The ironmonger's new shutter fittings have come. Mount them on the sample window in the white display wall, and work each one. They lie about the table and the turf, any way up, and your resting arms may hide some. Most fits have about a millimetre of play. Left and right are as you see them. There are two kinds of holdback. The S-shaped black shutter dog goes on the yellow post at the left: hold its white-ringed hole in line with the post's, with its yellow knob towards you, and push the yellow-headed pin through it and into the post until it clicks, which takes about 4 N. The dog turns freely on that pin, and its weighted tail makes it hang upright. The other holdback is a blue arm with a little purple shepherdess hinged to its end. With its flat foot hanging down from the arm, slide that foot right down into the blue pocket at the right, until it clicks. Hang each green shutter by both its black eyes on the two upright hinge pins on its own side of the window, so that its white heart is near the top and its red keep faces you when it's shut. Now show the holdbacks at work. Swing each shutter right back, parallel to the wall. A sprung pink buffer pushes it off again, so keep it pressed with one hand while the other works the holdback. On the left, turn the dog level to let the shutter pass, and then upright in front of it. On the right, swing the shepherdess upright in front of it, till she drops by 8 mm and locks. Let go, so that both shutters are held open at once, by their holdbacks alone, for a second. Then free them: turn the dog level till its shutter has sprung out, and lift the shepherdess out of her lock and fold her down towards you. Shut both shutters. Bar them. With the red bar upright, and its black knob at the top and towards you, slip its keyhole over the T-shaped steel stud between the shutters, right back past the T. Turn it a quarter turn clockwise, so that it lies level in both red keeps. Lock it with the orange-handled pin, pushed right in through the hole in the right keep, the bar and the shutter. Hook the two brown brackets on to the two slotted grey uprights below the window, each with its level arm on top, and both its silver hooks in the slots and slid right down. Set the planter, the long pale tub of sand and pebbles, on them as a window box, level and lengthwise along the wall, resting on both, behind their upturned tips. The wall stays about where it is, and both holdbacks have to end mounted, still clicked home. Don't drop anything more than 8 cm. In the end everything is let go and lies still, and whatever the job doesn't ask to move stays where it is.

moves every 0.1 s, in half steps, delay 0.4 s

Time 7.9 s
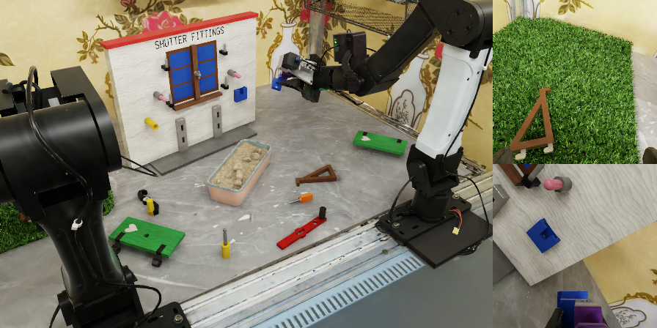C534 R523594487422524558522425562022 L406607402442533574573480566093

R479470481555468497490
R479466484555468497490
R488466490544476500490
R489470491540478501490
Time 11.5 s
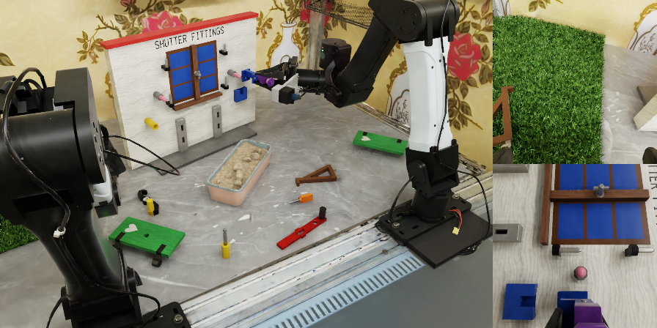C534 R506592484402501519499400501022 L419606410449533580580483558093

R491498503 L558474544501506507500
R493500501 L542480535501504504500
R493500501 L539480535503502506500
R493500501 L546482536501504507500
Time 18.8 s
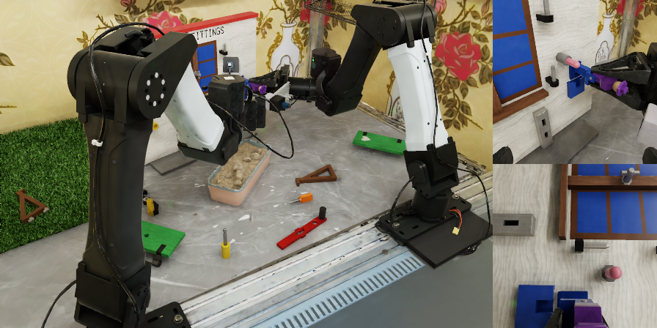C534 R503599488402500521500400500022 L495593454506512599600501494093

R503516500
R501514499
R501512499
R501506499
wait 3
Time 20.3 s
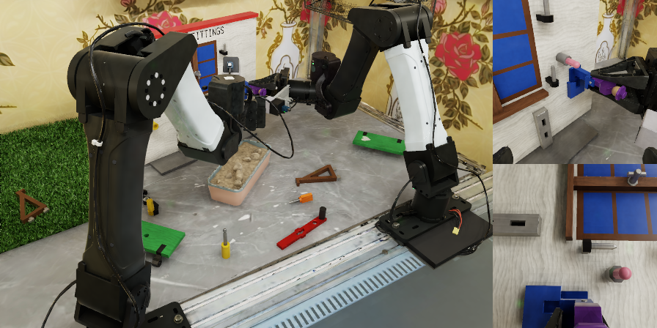C534 R503601488402499520500400499022 L495593454506512599600500494093

R500528500492502497490
R501528501490502496490
R503526503487502495490
R503526503487502495490
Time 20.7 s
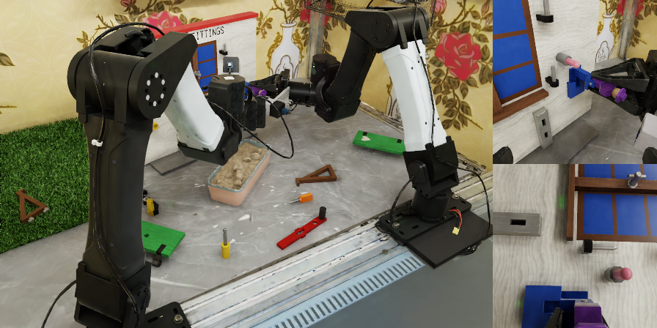C534 R503601488402497520502400496022 L495593454506512599600500494093

R501526501486502494490
R501526501486502494490
R501526501486502494490
R501526501486502494490
R501526501486502494490
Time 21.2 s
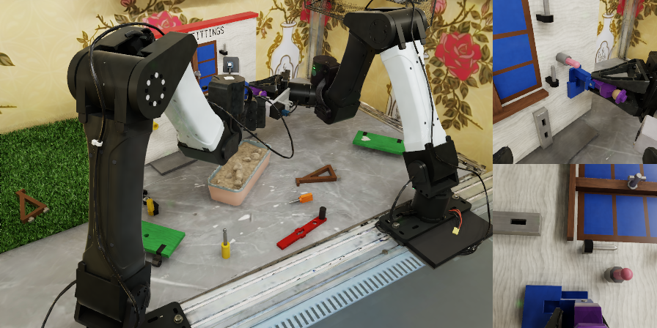C534 R503601488402496520503400494022 L495593454506512599600500494093

R501526501486502494490
R501526501486502494490
R501524501489502494490
R503524503489502494490
R503522503490502496490
R501522501490502496490
R500522500490502496490
R501522501490502496490
R501522501490502496490
R503522503490502496490
R501522501490502496490
R501522501490502496490
R501522501490502496490
R501510501496500498490
R500498500500500500490
R499488499
R499478499
R500468500
R501454501
R500428500511500506490
R499414499517498509490
R499416499520498512490
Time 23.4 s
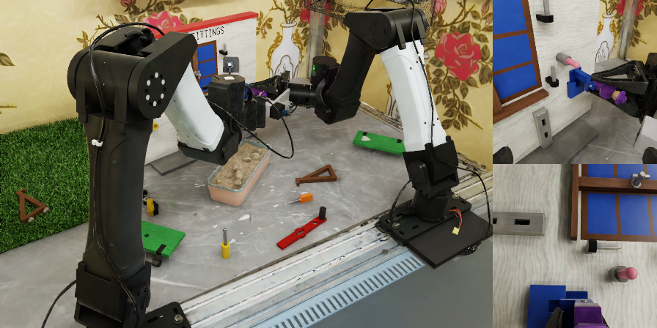C534 R503605488402500520500400500022 L495593454506512599600501494093

R499416499521498513490
R499416499522498515490
R499416499522498515490
R499416499522498515490
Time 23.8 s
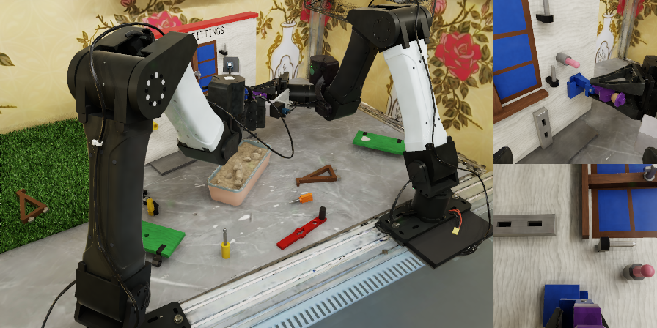C534 R503605488402504520497400505022 L495593454506512599600501494093

R499416499522498515490
R499416499522498515490
R499418499522498515490
R499418499522498515490
R497420497524498513490
R497422497525498515490
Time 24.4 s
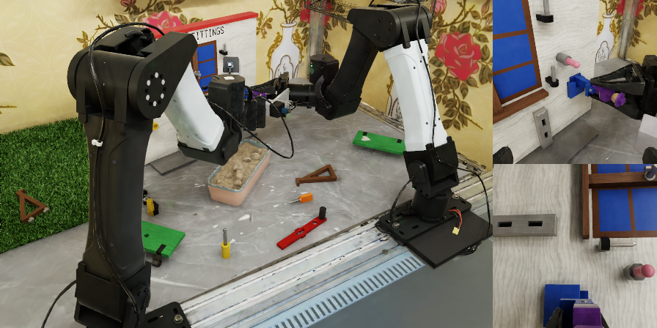C534 R503605488402505521496400506022 L495593454506512599600501494093

R499422499526498516490
R499422499526498516490
R499422499528498518490
R499422499528498518490
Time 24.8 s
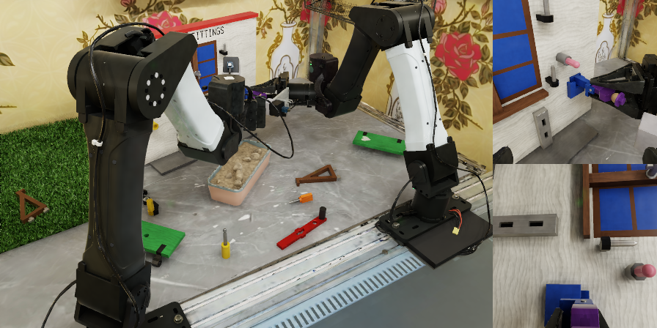C534 R503605488402507521495400508022 L495593454506512599600501494093

R499422499528498518490
R499422499528496518490
R497422497528496518490
R497422497526496516490
R497422497526496516490
R500500500500500500490
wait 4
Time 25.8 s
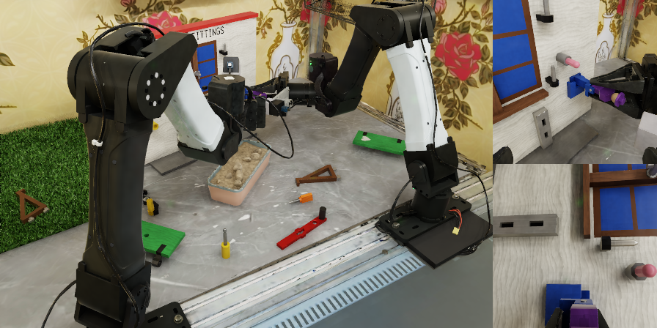C534 R503605488403507521494400508023 L495593454506512599600501494093

R500498500500500500490
R500500500
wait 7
R500490500
R500478500
R500468500
R500458500
R500448500
R500438500506498506490
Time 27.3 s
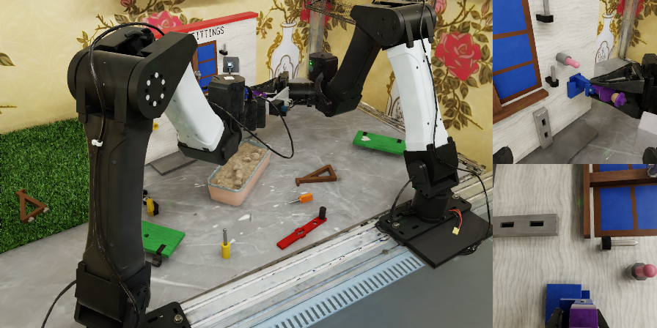C534 R503605488403508521493401509023 L495593454506512599600501494093

R500428500510496507490
R500418500511494509490
R499418501514494512490
R497418503517494515490
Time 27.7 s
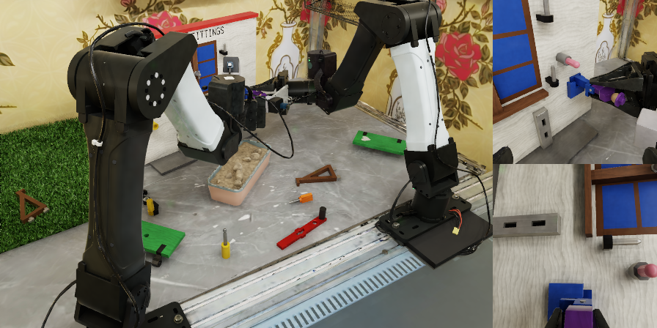C534 R503605488403513523490401513023 L495593454506512599600501494093

R497418506518494516490
R497418506521492516490
R497418506521492516490
R497418506521492516490
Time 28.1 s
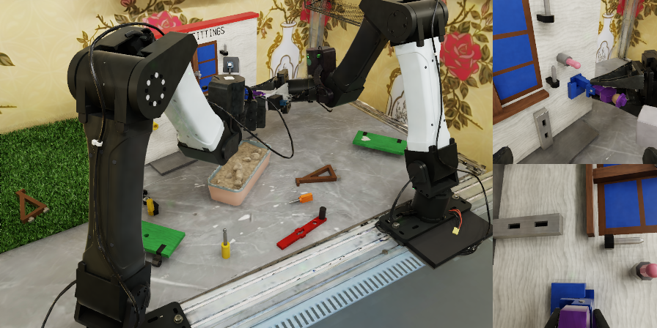C534 R503605487404517523487402517023 L495593454506512599600501494093

R497418506521492516490
R497418506522492518490
R497418506522492518490
R497418506522492518490
